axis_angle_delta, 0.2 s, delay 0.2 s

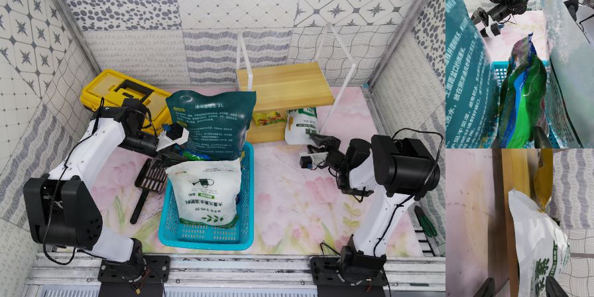R 418 -263 50, 82 50 -28, 33 0 94, 49. L 250 143 215, -6 -86 -50, -100 7 0, 27. Camera -127 25 842, 55 3 -84, 2 -100 -3

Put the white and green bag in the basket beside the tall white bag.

right position: 1.0 0.1 0.3; rotation: -0.01 -0.56 -0.83 1.5; gripper: 5.0
left position: 0.0 0.0 0.0; gripper: 2.2
